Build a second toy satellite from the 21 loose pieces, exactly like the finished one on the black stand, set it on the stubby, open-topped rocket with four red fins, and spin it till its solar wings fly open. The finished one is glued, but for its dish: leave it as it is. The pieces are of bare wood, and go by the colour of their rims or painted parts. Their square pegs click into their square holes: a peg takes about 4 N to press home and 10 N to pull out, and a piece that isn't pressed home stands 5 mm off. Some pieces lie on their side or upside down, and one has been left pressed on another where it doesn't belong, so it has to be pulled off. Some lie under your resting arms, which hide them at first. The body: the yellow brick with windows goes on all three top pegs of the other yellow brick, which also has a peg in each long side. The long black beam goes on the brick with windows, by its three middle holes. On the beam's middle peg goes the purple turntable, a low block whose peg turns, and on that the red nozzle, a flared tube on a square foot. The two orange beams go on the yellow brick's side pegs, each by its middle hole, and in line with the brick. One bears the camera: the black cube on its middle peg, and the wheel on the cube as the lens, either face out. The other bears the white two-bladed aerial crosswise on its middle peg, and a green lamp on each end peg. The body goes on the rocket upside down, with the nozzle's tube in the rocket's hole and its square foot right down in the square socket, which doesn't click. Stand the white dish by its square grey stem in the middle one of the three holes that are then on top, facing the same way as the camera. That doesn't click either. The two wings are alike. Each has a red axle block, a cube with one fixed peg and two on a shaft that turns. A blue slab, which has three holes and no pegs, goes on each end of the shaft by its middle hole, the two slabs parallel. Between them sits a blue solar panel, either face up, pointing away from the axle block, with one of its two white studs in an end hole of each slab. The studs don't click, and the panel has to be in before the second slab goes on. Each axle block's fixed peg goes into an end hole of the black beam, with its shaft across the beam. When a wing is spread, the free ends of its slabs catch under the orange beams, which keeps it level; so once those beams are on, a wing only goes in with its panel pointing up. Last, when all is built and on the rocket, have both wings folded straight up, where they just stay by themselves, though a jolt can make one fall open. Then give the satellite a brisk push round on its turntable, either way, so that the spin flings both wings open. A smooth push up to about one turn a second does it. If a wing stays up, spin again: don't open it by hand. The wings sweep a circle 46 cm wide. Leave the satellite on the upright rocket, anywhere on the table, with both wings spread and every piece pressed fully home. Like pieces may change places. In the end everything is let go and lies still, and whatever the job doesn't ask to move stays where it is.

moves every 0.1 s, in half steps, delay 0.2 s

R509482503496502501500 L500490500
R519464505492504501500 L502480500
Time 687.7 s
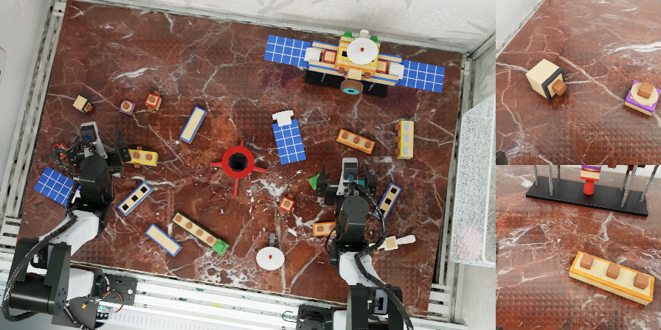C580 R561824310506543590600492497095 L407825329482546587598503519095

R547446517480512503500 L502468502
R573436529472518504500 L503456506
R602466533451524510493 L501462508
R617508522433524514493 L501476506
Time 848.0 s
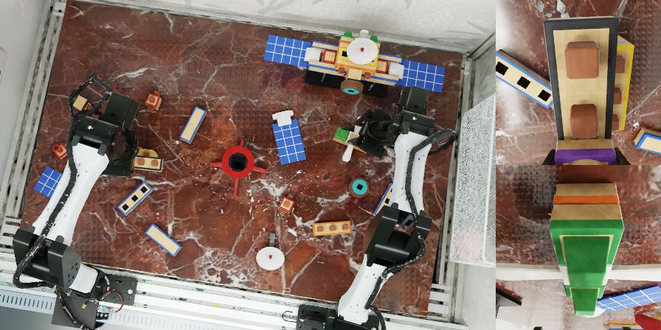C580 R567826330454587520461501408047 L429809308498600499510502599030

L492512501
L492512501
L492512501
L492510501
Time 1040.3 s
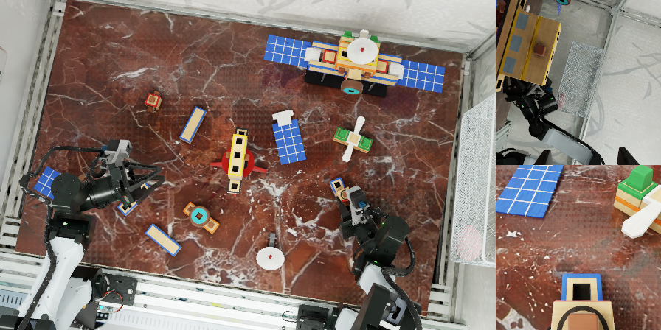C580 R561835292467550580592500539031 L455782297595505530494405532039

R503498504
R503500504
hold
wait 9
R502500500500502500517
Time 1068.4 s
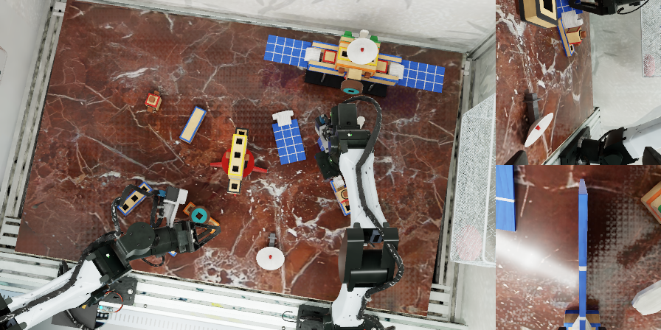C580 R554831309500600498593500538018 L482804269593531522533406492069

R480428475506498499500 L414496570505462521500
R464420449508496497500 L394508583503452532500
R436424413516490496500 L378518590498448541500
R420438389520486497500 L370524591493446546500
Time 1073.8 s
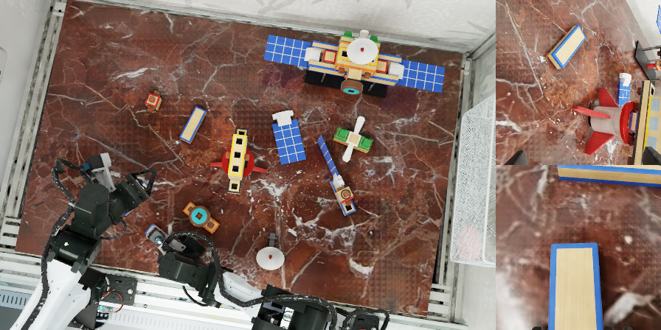C580 R449840263445570545564500577048 L442804299549558566562424521069

R499504494
R499502496500498500493
R500500498500500500493
hold
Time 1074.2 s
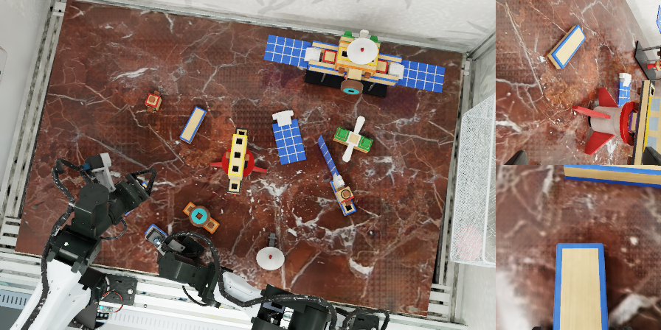C580 R449840263445571544562500578045 L442804299549558566562424521069

hold
hold
hold
R502502500500500500460
R502500500500500500460
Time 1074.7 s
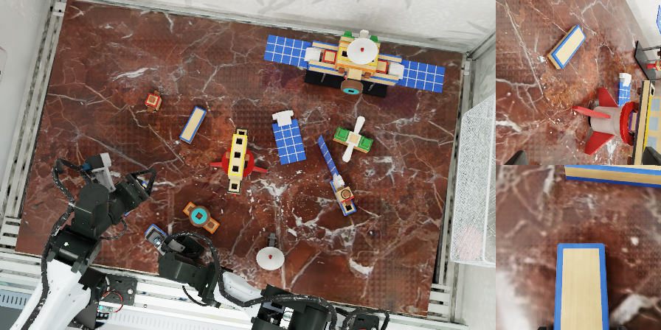C580 R449840263445571544562500578042 L442804299549558566562424521069

R502502500500500500471
R502502500500500500471
R502502500500500500471
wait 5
R504502499
R502502500
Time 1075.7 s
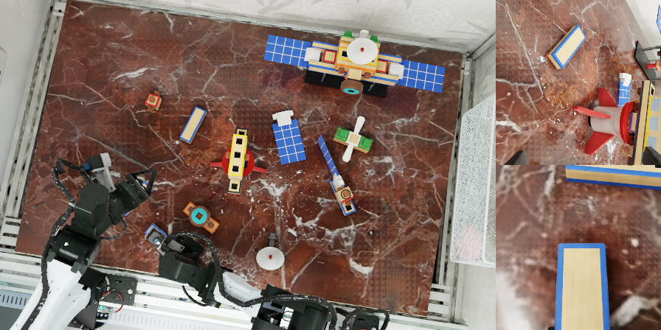C580 R449840263444570544562500578030 L442804299549558566562424521069

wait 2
R504472499
R506442499500500502490
R533422493500498500490
R555404487500498498490
R593406484499496496490
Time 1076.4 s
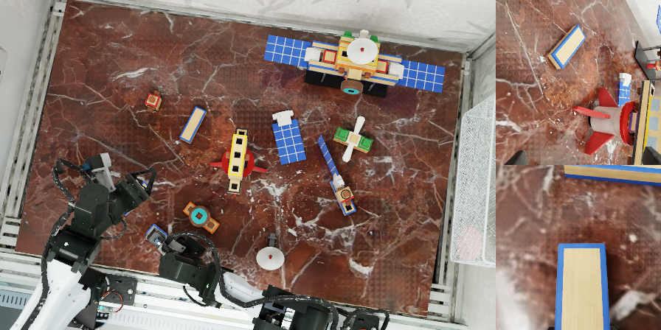C580 R450837262445571544562500578030 L442804299549558566562424521069

R621422481496494490490
R647444481496494486490
R653454480494492485490
R658466486493492483490
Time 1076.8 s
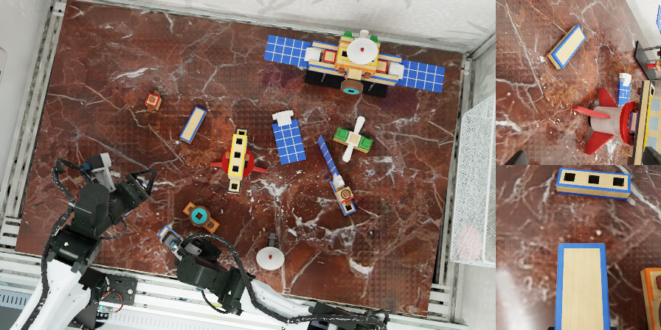C580 R465821260443570544561500579030 L442804299549558566562424521069

R661478491491492481490
R663490495491496481490
R663500495489498481490
R661504491488504486490
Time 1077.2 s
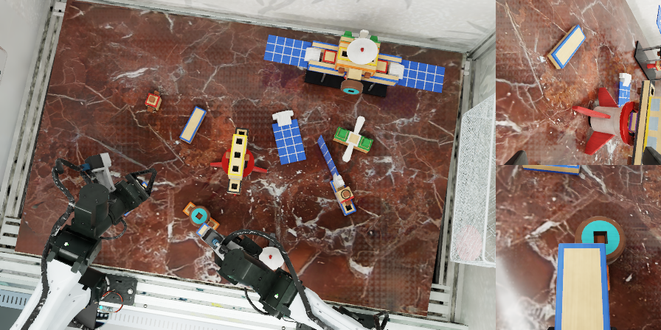C580 R490814263447572545563498577030 L442804299549558566562424521069

R656502490486508488490
R654502486487516492490
R649502485487520496490
R644496486490528500490
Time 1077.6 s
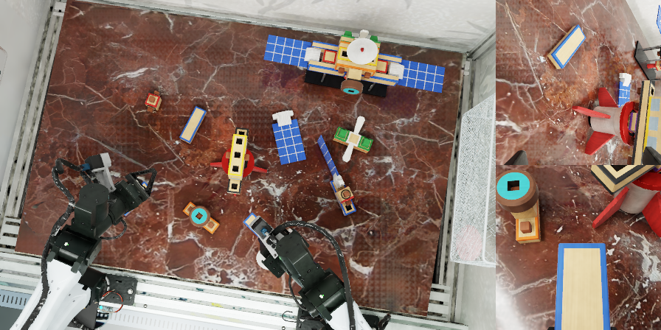C580 R517811268456574551573497568030 L442804299549558566562424521069

R638488489492532503490
R628490502495530505490
R620490520499528508490
R603488549505516507490
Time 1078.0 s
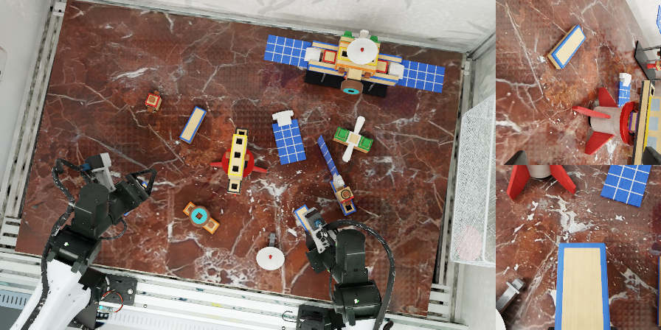C580 R545810270472575560589498545030 L442804299549558566562424521069

R590490573511506506490
R572488588519494503490
R563482595524488500490
R544480574526488498490
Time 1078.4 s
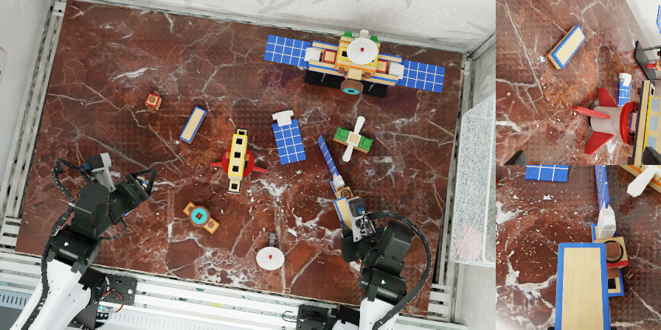C580 R563816277477578558595504531031 L442804299549558566562424521069

R531478556524488498490
R515482532520490499490
R509488519514492500490
R502484512512494500490
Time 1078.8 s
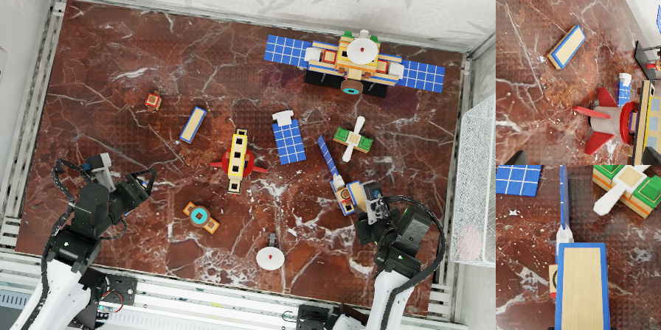C580 R569818285476574562594502534031 L442804299549558566562424521069

R497486507509494503490
R494488503507494503490
R492490501505496505490
R492492499503496506490
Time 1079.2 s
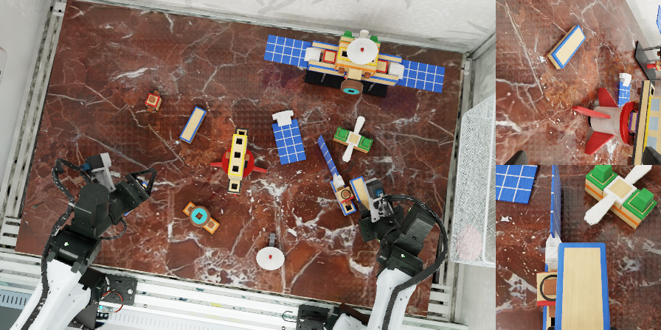C580 R571817287476572565594499535031 L442804299549558566562424521069

R492492499503496506490
R494494499
R494496499
R495498497
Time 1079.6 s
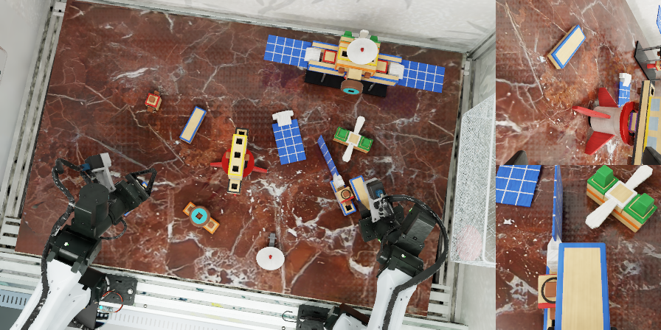C580 R570816287475571566593499536031 L442804299549558566562424521069

R498498498
hold
hold
hold
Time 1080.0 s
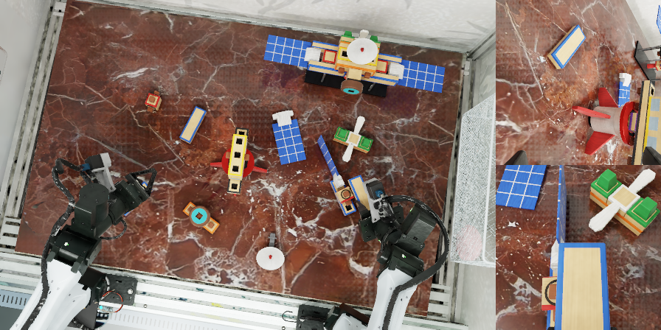C580 R570816287473570566593500537031 L442804299549558566562424521069

hold
hold
hold
hold
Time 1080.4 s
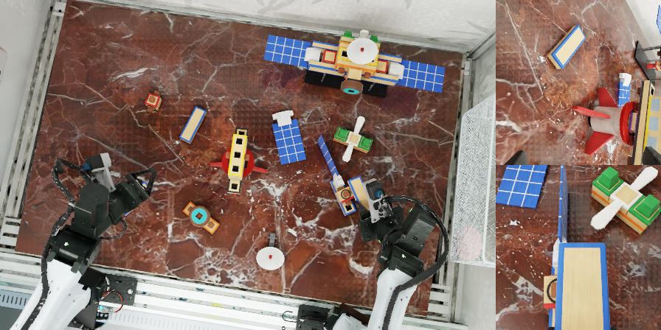C580 R569816287473571565593501537031 L442804299549558566562424521069

R491502505
R481508509
R472516513
R468524515500500498490
R474530514
R484528515501506496490
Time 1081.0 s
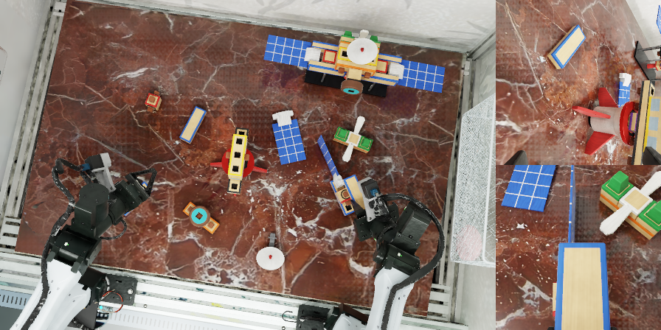C580 R565818288471571564592502540031 L442804299549558566562424521069

R494530513502506498490
R499532508500508498490
R503528508500506498490
R503524506499506496490
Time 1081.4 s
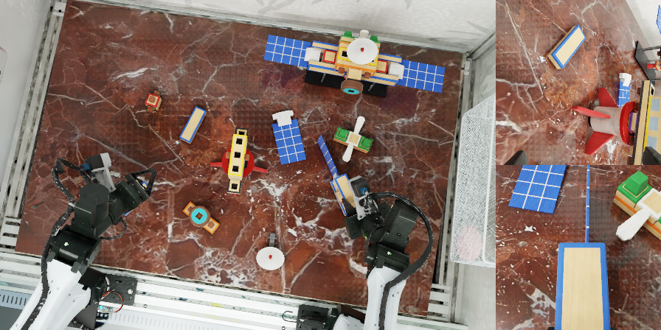C580 R562820289471570565592501540031 L442804299549558566562424521069

R503518506
R503516504
R502514502
R502516500
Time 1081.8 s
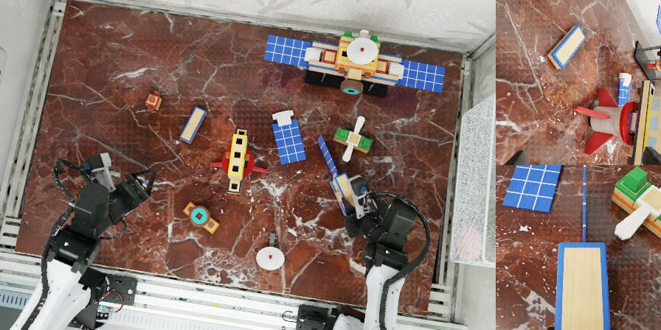C580 R562822290472570565592500539031 L442804299549558566562424521069

R502516500
R502514500
R502506502
hold
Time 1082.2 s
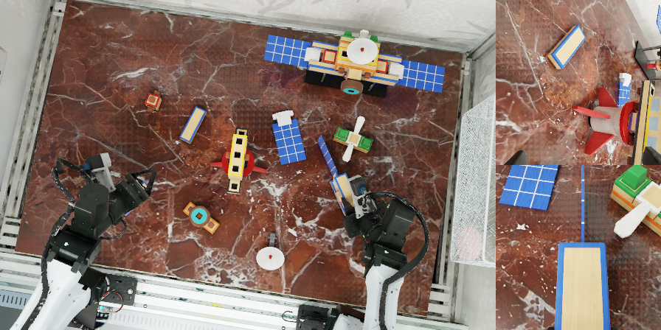C580 R562823290473571565592500538031 L442804299549558566562424521069

hold
hold
hold
hold
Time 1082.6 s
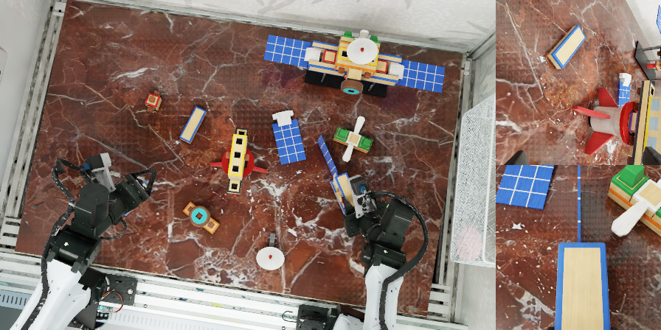C580 R563823290474571565593500537031 L442804299549558566562424521069

R498504498
R497504496
R497506496498498502490
R498506498
R498504500
R498504500
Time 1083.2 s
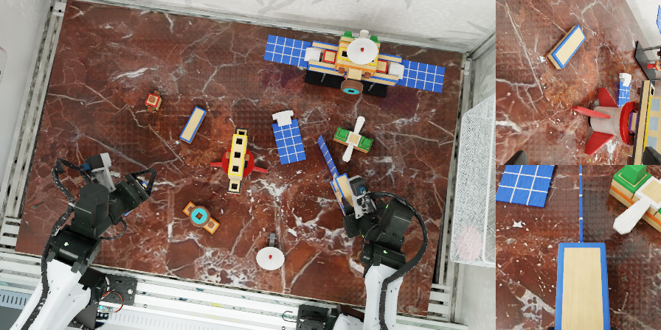C580 R563824290474572565593500537031 L442804299549558566562424521069

R498504498498498502490
R498504498
hold
hold
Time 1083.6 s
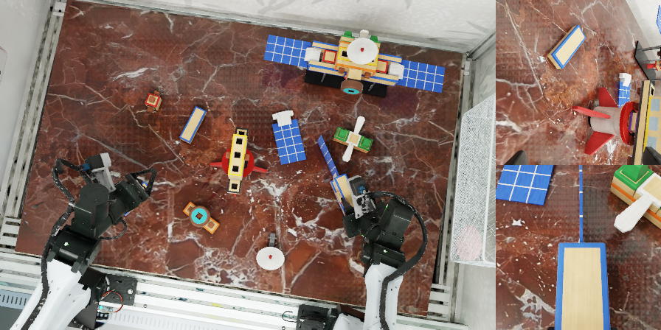C580 R563825290474572564593501537031 L442804299549558566562424521069

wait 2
R498502498502498500490
R498506498504498499490
R495530479492502501490
R494552460480504503490
R490572437466506503490
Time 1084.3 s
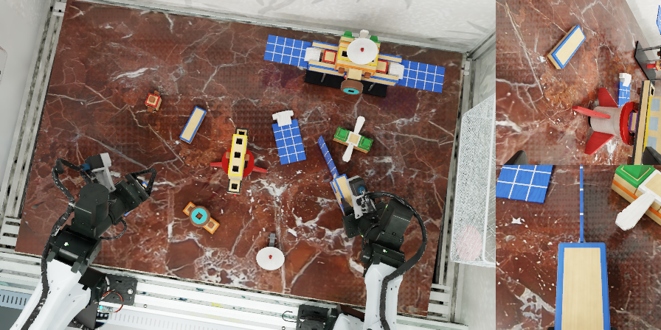C580 R562826290474571565593500538031 L442804299549558566562424521069

R489592415452508505490
R488606395440508505490
R483620375428510507490
R483616375430510507490
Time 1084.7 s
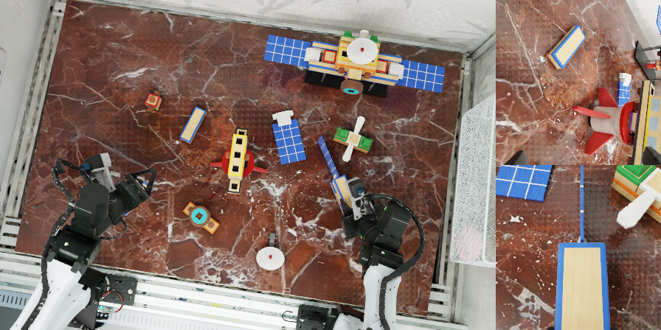C580 R562827289474571565593500537031 L442804299549558566562424521069

R483612377432510506490
R489580415452506505490
R495550452472504502490
R497520478488502502490
R499490506504498501490
R498498502
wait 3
R498500500500500500518
R498500500500500500518
R498500500500500500516
hold
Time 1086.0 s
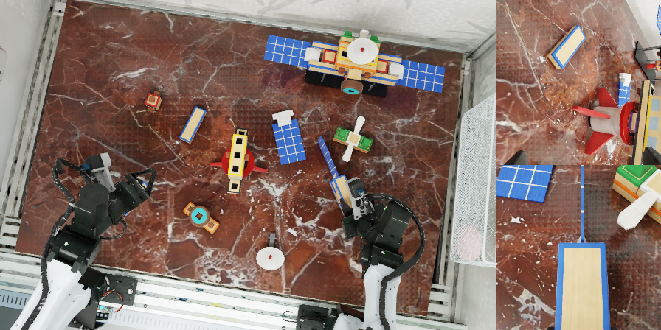C580 R562827289473571565593500538047 L442804299549558566562424521069

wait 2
R503494495 L499508494498510514500
R506490489 L496516488495520531500
R509482482 L489526483492534554500
R511474480 L482532478490544568500
